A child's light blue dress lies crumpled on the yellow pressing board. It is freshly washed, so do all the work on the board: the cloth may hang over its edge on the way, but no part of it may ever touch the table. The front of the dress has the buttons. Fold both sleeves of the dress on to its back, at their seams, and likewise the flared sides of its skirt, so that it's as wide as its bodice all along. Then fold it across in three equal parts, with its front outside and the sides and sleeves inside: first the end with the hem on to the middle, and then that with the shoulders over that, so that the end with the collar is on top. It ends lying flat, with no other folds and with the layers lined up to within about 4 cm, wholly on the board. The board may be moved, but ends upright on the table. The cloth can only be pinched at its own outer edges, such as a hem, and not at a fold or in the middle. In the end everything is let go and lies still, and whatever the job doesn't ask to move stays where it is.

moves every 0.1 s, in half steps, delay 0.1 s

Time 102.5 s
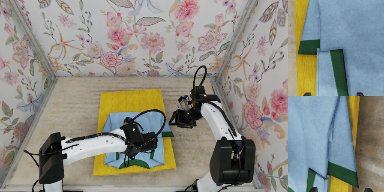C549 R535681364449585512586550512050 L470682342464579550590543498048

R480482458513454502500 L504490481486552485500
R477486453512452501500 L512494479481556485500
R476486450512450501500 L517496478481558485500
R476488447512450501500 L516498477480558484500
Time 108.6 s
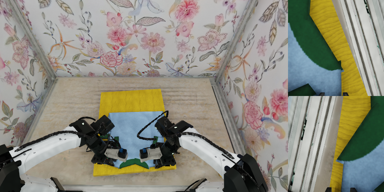C549 R511693318460588475476517596018 L468692319543588477471489405017

R494504508506498502494 L498512499498500506494
R496502507505498503495 L498510499499500504495
R497502505503498502495 L498506499501498503495
R497502505503498502495 L497504501501498503495
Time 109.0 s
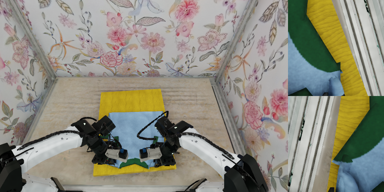C549 R510693318459588476476516596013 L468693319541588476471488405011

R498502503502500501495 L497504501501498503495
R498502503502500501507 L497504501502500501507
R498502503 L497504501
R498502503 L497504501
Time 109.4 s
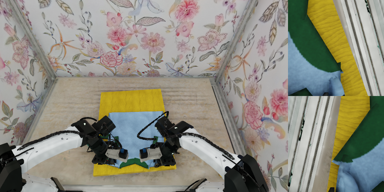C549 R510693318459588476476515596013 L468693319541588477472488405011

R498502503
R498502503
R498502503
R498502503
R498502503
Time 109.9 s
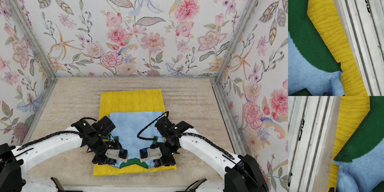C549 R510693318459588476476515596013 L468693319542588477472488405011

R498502503
R498502503
R498502503
R498502503
R499502504
R499502504
R498502503500500500514
R498502503500500500511
R498502506503500499506
R502504511
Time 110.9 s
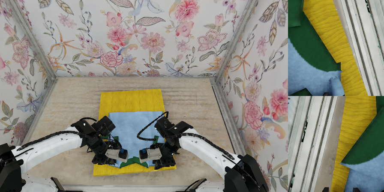C549 R510692317458587474475516596024 L468693319542588477472489405011

R503504509
R504504508
R504486505
R504470505
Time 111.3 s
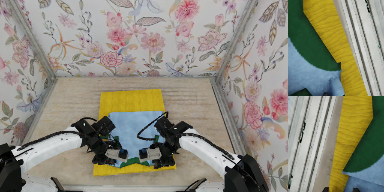C549 R509692318458587475475515596024 L468693319542588477472489405011

R502472504
R501472503
R500476493
R498476489495500504500
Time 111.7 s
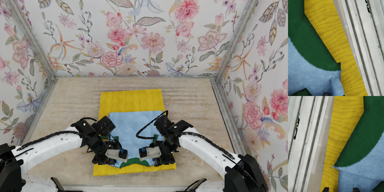C549 R510692320460589479476512596024 L468693319542588477472489405011

R496476488494500505500
R496474488494500505500
R496476488494500505500
R496482488494500505500
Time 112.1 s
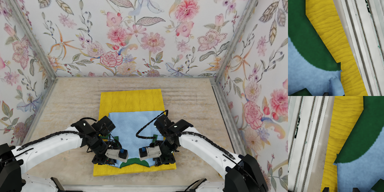C549 R510691320461590479476512596024 L468693319542588477472489405011

R495488489494500505500
R496492492
R497494498
R497496501
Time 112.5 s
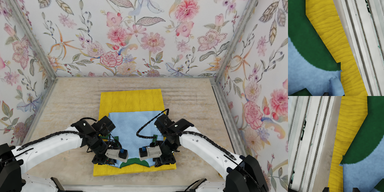C549 R510689319460588476476515596024 L468693319542588477472489405011

hold
hold
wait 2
R499506509503496499500
R498510513503494499500
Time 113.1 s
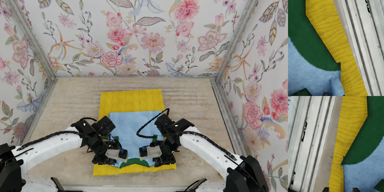C549 R510689319459588476476515596024 L468693319542588477472489405011

R498514518503494499500
R498520518
R497522515501496498500
R497522512
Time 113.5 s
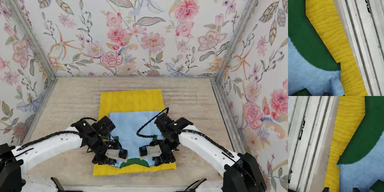C549 R510690320459588475474514595024 L468693319542588477472489405011

R499524509
R498522506
R501520503
R503520499499498497495
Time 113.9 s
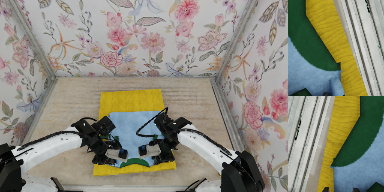C549 R509691322459588476473513595024 L468693319542588477472489405011

R504520498498498496495
R505520496498498496494
R505520496498500496494
R505516496498500496494
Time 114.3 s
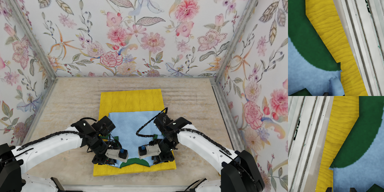C549 R509691322459588476472512595017 L468693319542588477472489405011

R503510499499500497495
R504508501499500497495
R504506501499500497495
R504506501499500497495
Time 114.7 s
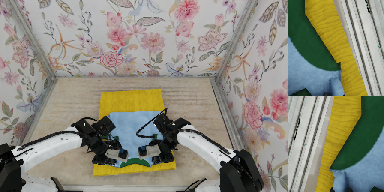C549 R509692321459588476472513595011 L468693319542588477472489405011

R503506499499500497495
R503504499499500497495
R503504499499500497507
R504504501
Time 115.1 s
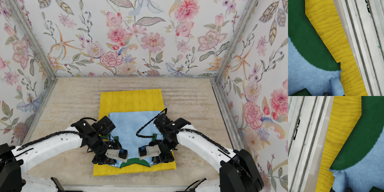C549 R509693321459588476472513595011 L468693319542588477472489405011

R503504499
R503504499
R503502499
R503502499
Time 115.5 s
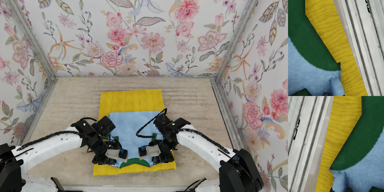C549 R509693322459588475472514595011 L468693319542588477472489405011

R503502499
R503502499
hold
R503502499
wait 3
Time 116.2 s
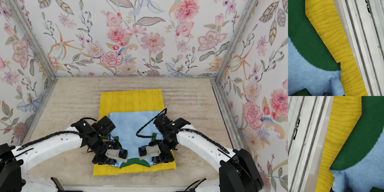C549 R509693322459588475472514595011 L468693319542588477472489405011

hold
hold
hold
hold
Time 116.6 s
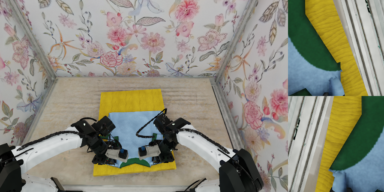C549 R509693322459588475472514595011 L468693319542588477472489405011

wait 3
R503478507512504508500 L497478505510494492500
R504454512525508517500 L496454509524488482500
R503432517535510524500 L496432517534484475500
R496412524542512531500 L504410522538480465500
R488400528543512536500 L511402527540480462500
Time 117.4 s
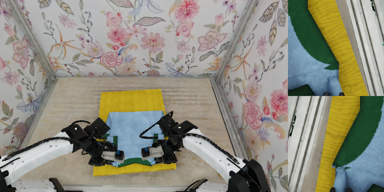C549 R512689322456589486474502597011 L466689320547588490475502403011

R485400529543512536500 L511404527538480463500
R484396535541510535500 L512400532538480465500
R482388541542508534500 L513394538538482465500
R479374556545508533500 L512384549541484468500
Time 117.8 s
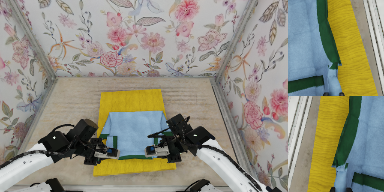C549 R513678325446584505481481596011 L466677323560579512486525404011

R477356566550506534500 L512372557543484469500
R477342576555504533500 L513352569546486471500
R478334582556502531500 L513336581550486473500
R479368559544498525500 L511366563539490478500
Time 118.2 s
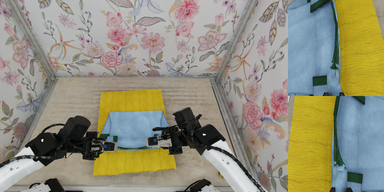C549 R512664334440576523489463592011 L466665330564570530496542410011

R479366563546496522500 L508370563540494481500
R480360569547496520500 L503368570542494485500
R480334586556498521500 L502342586549494485500
R482358565550496519500 L505366564542498485500
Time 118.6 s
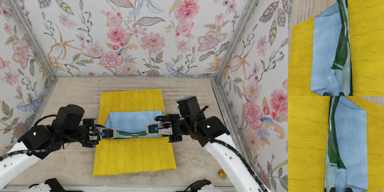C549 R511651344438570535493450586011 L466651341564562545503556417011

R481358564553494519500 L503364563543500486500
R482354570554494517500 L499364569545500487500
R482368558546494517500 L499378558538500487500
R482352565551494518500 L501366563542502488500
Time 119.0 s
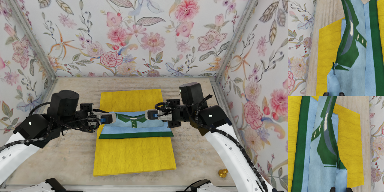C549 R510638356436561546495436577011 L466638353563554556506568427011

R482346570555492515500 L500356568548504489500
R483360556549492517500 L501372556541504489500
R482354563554492517500 L498364559545506487500
R482348565558490515500 L499358565548508489500
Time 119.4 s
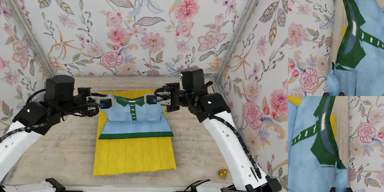C549 R509627367435553555497426567011 L465626364562546564507578438011

R481358553552490516500 L500370553544508489500
R481348560556490517500 L501362559548510489500
R480344561559490516500 L501358563554510491500
R483354546555488515500 L500368550548510489500
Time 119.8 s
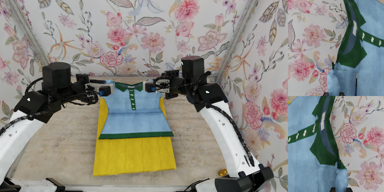C549 R508617379435544562498417556011 L464616375561537570507586449011

R483348554559488516500 L499362558553510490500
R482342558565488515500 L499354562559510492500
R484352542559488513500 L499364548553510490500
R483348549563488514500 L498362557557510491500
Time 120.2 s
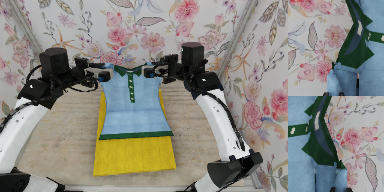C549 R506606392434531569500409541011 L463605388561525575507593464011

R485342555568488514500 L497356561563510492500
R487350537563488514500 L497364547556510492500
R488346545566488513500 L496362553561508493500
R489356538566488513500 L496370548559508494500
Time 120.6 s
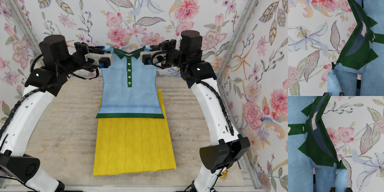C549 R505597405434518573502403525011 L463596401562511578507598481011

R487350544570490514500 L493368553563508492500
R491370535564490512500 L490384547559508492500
R492382512555490511500 L493400522549508492500
R496392499553490512500 L495408511546508493500
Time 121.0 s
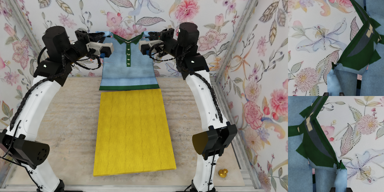C549 R503590418433502574505400508011 L462589414562497579508600498011

R497398491551490510500 L493410503546508493500
R495398489551492510500 L491412503544506492500
R496408492547492510500 L489418502542504492500
R496412488543492508500 L491424499539504493500
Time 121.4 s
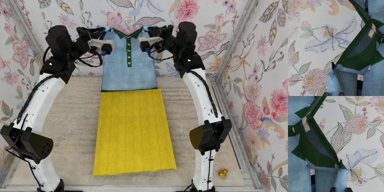C549 R502588423433493574508400498011 L462587419562488578509599508011

R499408480542492509500 L492424494536506493500
R501404474542492509500 L490426493533506494500
R501404474540492508500 L488428492532504495500
R500408476540492508500 L488430492532504495500
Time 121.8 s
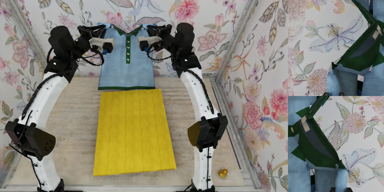C549 R502588427433488574509401492011 L462586423562482577511598514011

R501414474536492508500 L489430488531504494500
R501418467533492505500 L489430480528504495500
R503416461530492506500 L490432476525504495500
R502414458530492506500 L489432473524504497500
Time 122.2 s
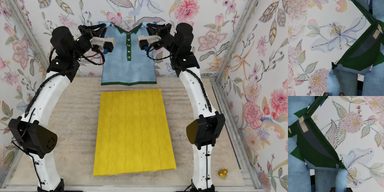C549 R502588430434485573510401488011 L462586425561479576511598517011

R500414457530492506500 L489434473524504497500
R500416457530492506500 L489436473522504496500
R503424461525492505500 L491442477519504496500
R503446471519494504500 L495458482514504497500
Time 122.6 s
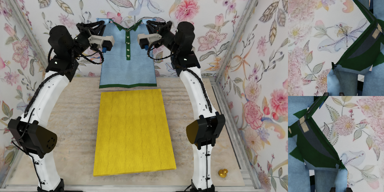C549 R501582427432479570511402482011 L461581424562474574513596523011

R502466479511498502500 L498478489506502499500
R500486490
R499494494 L499510504
R501496496 L499510504
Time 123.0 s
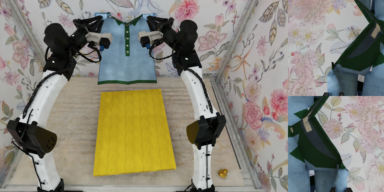C549 R502577425431474568512404476011 L461576422563469571514595529011

R501496496 L499510504
R502496497 L499510504
R502496497 L499508504
R502496497 L501508503
